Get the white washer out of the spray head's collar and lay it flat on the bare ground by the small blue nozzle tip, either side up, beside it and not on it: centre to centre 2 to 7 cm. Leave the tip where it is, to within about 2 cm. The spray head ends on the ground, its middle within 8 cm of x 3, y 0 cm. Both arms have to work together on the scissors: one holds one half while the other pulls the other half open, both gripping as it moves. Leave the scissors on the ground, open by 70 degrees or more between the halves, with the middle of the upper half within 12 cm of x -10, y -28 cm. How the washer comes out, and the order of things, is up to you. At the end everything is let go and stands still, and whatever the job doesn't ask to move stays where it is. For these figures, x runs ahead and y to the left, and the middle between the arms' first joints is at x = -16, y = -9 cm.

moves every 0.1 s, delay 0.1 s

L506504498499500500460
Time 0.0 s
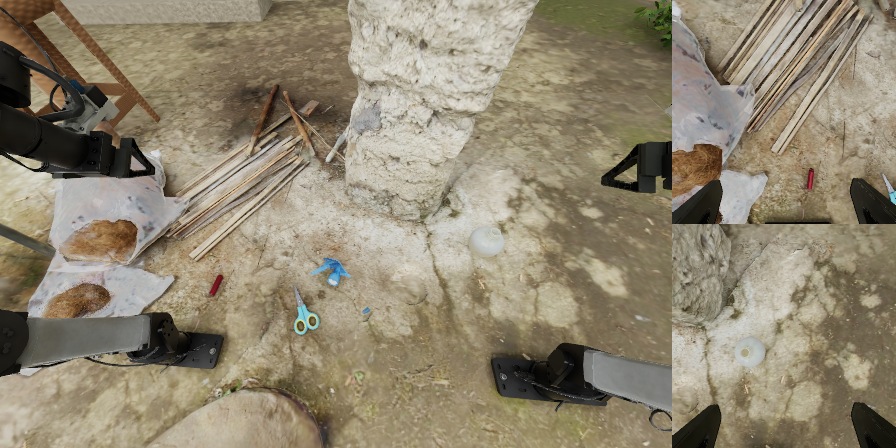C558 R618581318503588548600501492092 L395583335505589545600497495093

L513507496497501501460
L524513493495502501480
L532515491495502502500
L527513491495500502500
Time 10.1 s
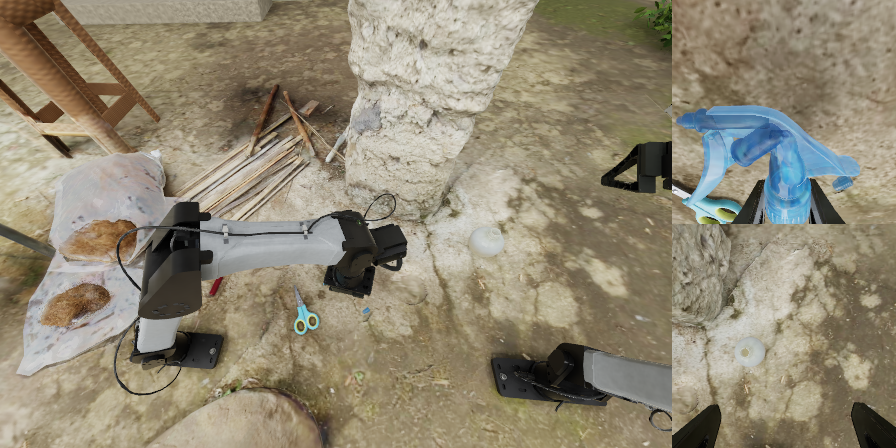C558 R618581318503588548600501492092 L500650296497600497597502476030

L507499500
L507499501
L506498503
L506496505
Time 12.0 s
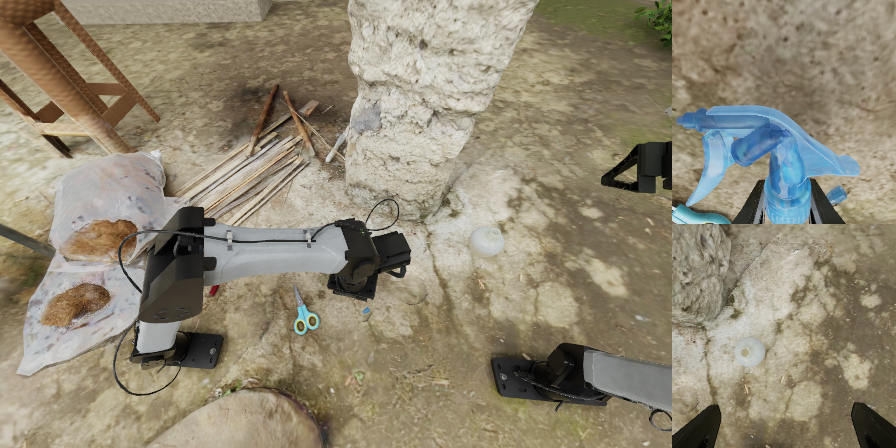C558 R618581318503588548600501492092 L502652296499600504597502476030

L491493498521499495490
L490492500523499495490
L488492502524498495490
L488490503525498495490
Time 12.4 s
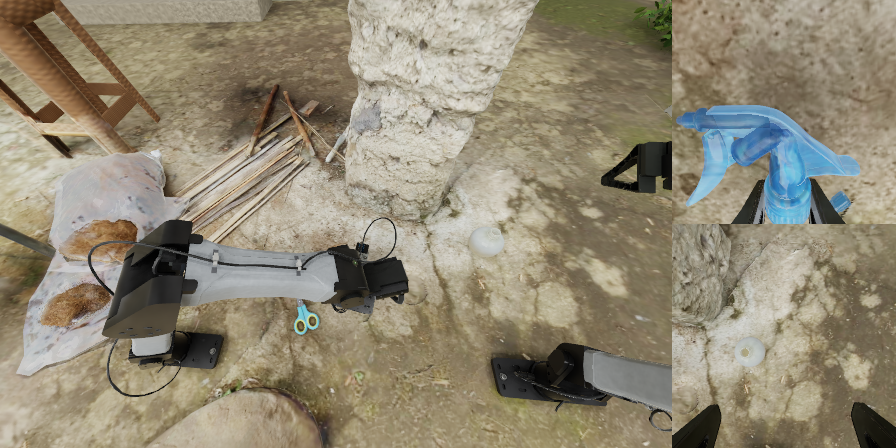C558 R618581318503588548600501492092 L502654294506597524597501475030

L488489505526497495490
L489488505526498495490
L489488506526498494490
L487492506524498496490
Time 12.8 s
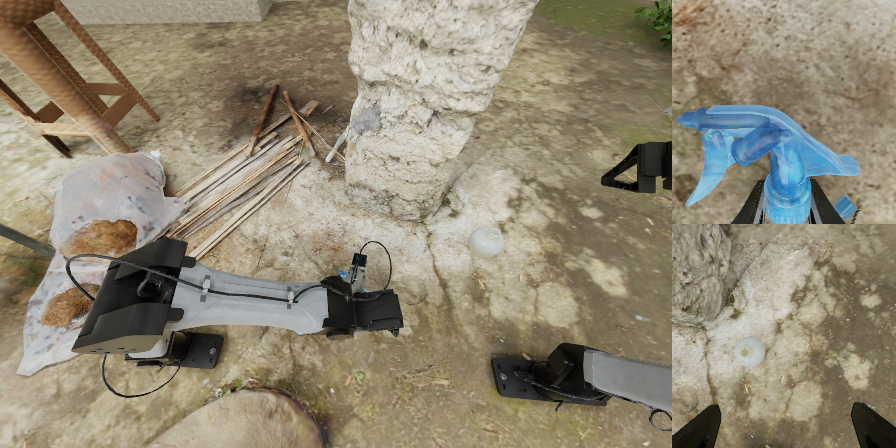C558 R618581318503588548600501492092 L502654293511588546597501475030

L486496506523498498490
L486496507519498500490
L487498507515498501490
L488499506510498501490
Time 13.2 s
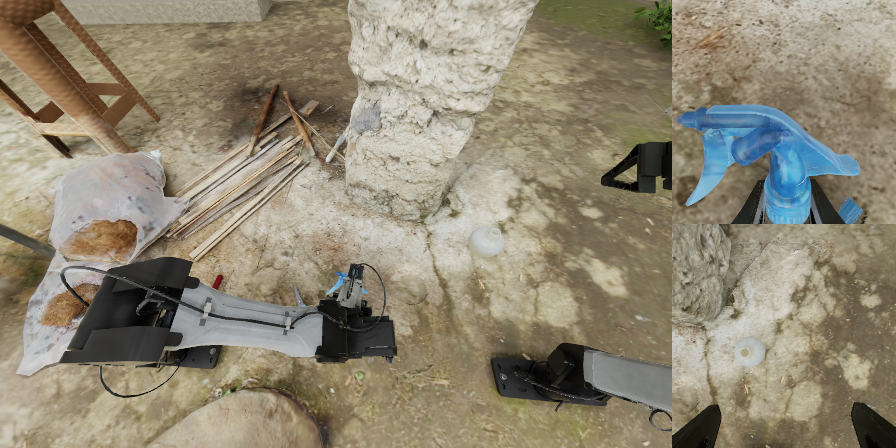C558 R618581318503588548600501492092 L501654293515577563597502475030

L488502504506499502490
L493485507502498500490
L499468510498497497490
L499464512492499498490
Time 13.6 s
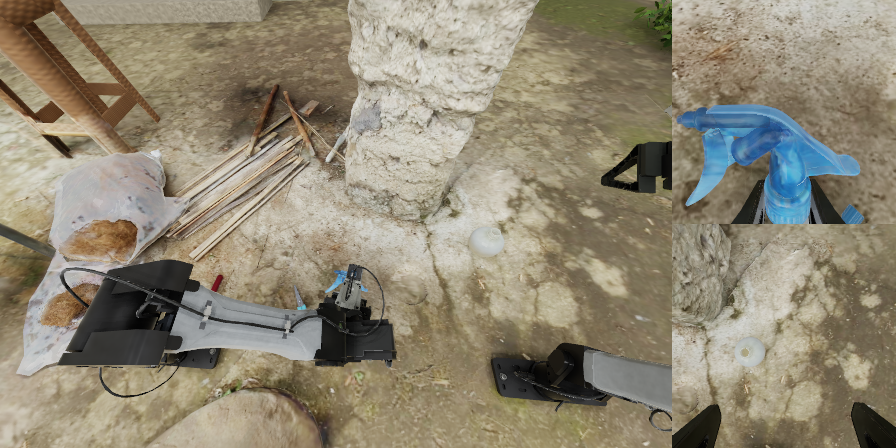C558 R618581318503588548600501492092 L501652294514574566597503476030

L501461512487502498490
L495472513482505501490
L491485511479509505490
L490496505480511507490
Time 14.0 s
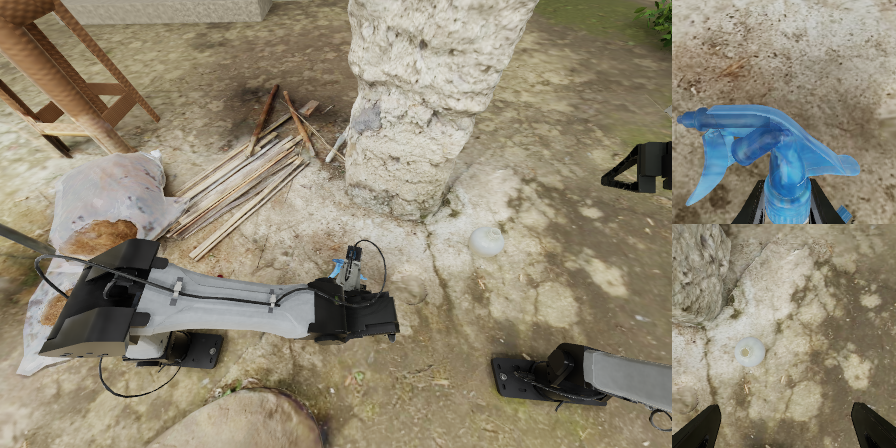C558 R618581318503588548600501492092 L500645299512581557597501477030

L492500499482511507490
L495500495484511506490
L497501495485511506490
L492502505482509507490
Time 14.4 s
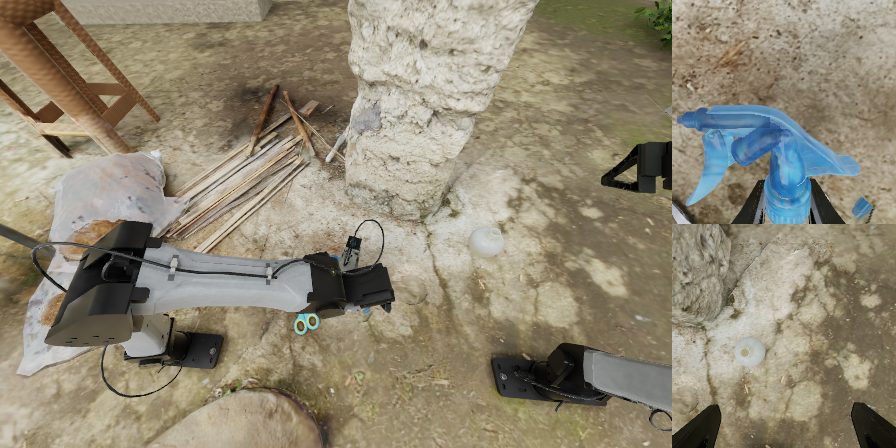C558 R618581318503588548600501492092 L497647300509591541595505470030

L486503513479509509490
L484506515476509510490
L486507511474511509490
L489507505473513508490
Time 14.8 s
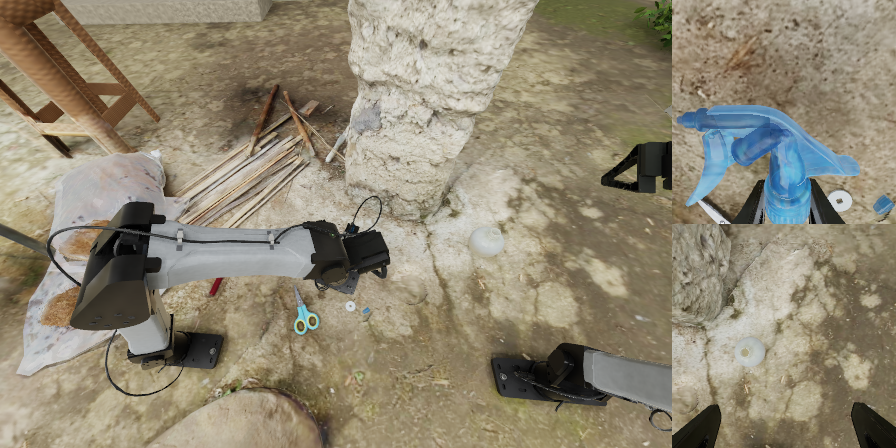C558 R618581318503588548600501492092 L493646304502597526594508466030

L490506503473514507490
L492504502474514506490
L493503501475513505490
L496507499479512502490
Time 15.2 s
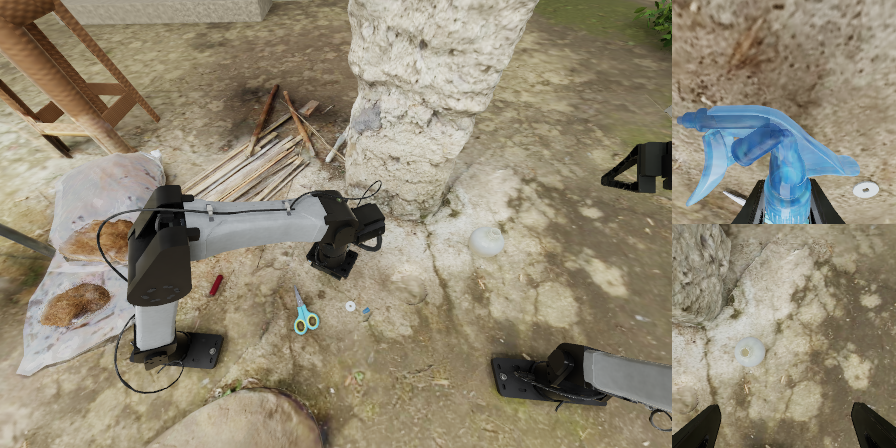C558 R618581318503588548600501492092 L489648308491600500589508456030

L498510497484510500490
L498510495488507500490
L498508495491505500490
L498507496494503500490
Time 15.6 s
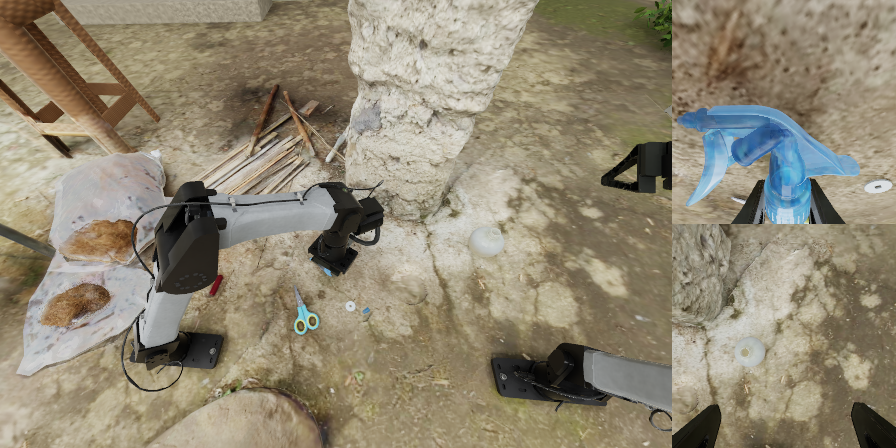C558 R618581318503588548600501492092 L488652309486598486585504447030

L498507496495502500490
L498508496496501500490
L498509496496501500490
L497507496496501500490
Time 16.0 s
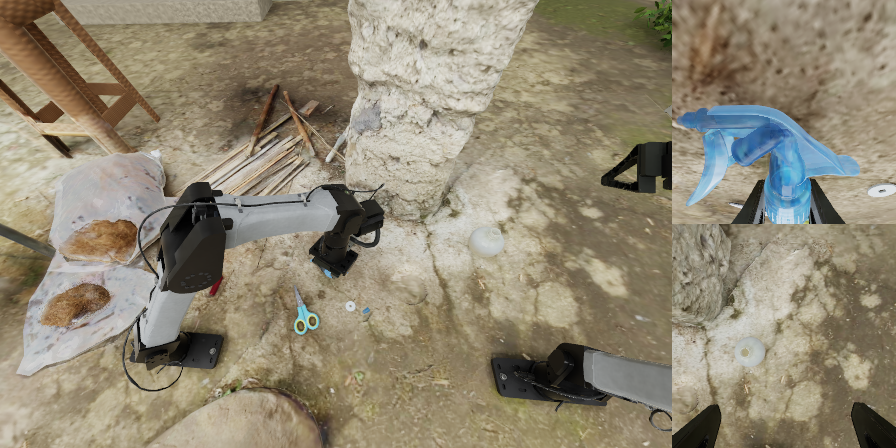C558 R618581318503588548600501492092 L488653308486598484584504445030

L496506496496501500490
L496505495496501500490
L495505495496501500490
L495505495496501501490
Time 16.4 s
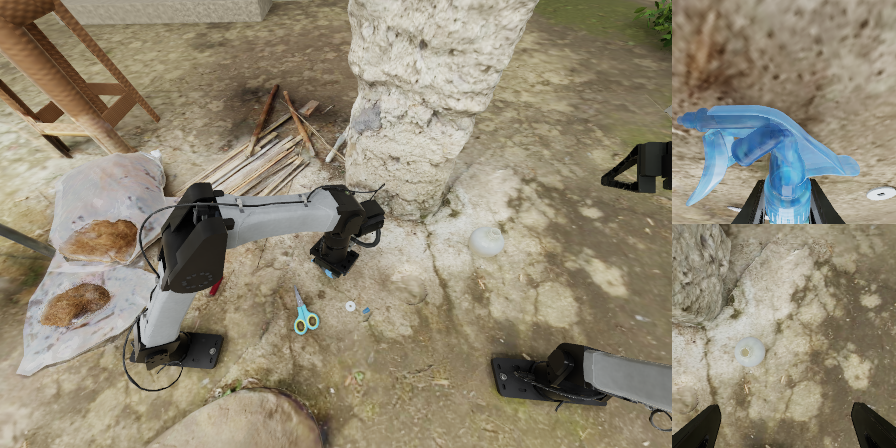C558 R618581318503588548600501492092 L489654309486598485584503445030

L494505495496501501490
L494505495496501501490
L494504497497500501490
L497502499
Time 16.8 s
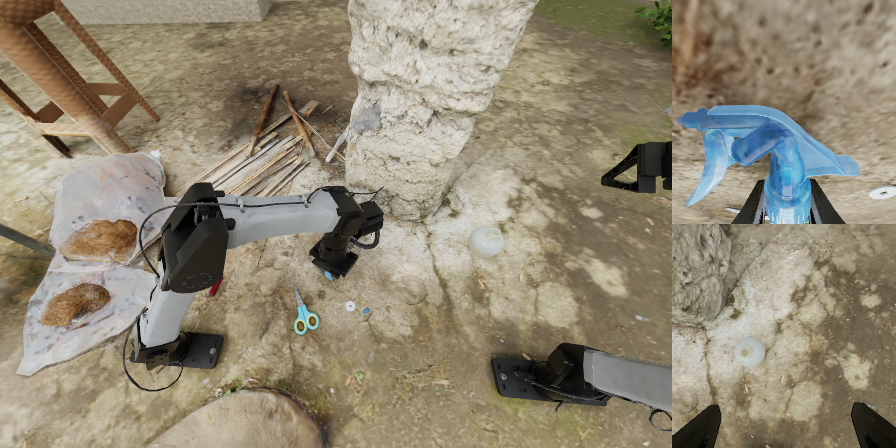C558 R618581318503588548600501492092 L488655307486597482583502444030

L498501500
L498501500
L498501500
L498501500
L498501500
L498501500
L498501500
L498501500
L498501500
L498501500
R493503498499499500460 L498501500500500501521
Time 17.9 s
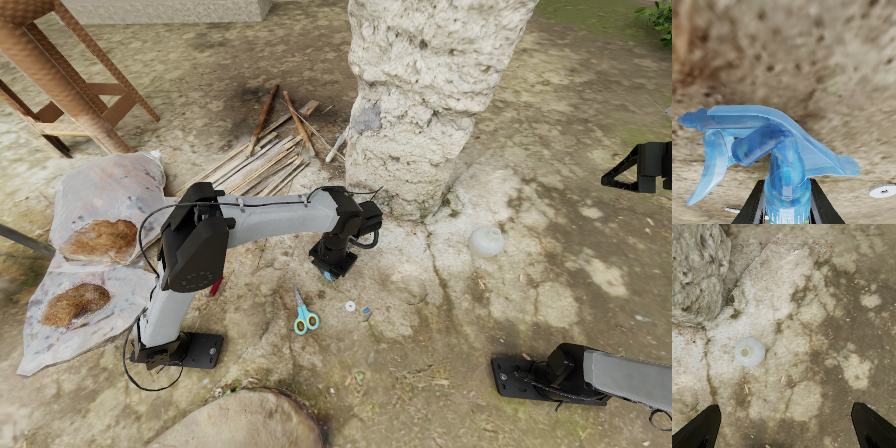C558 R618581318503588548600501492092 L488655307486597481583501444030

R486506496498499500460 L498501500500500501521
R474511492497498500460 L503491504501500499517
R465512488498498499469 L511479508503500496500
R469508488499499499480 L516475509503501494500
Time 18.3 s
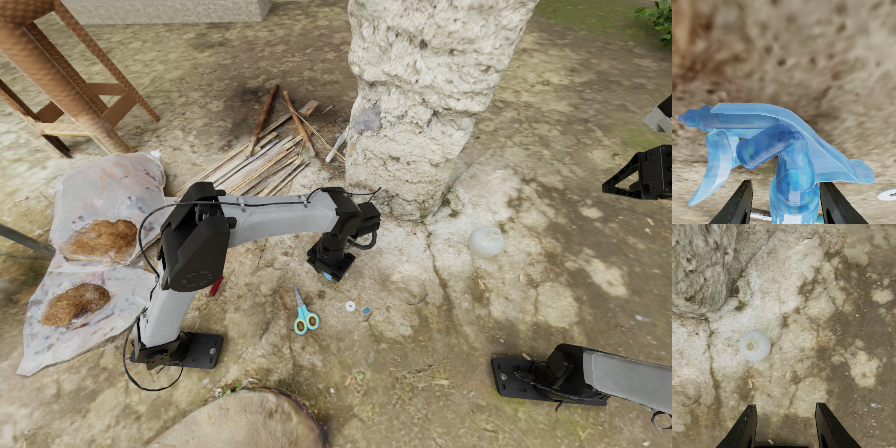C558 R612584317501590543600501496035 L486655307485597480583502445049

R471507489499501499494 L509468506505501493500
R470510490499501499500 L500463501506502493500
R465514489498501499500 L493457497507502493500
R476508491 L495458498507502492500
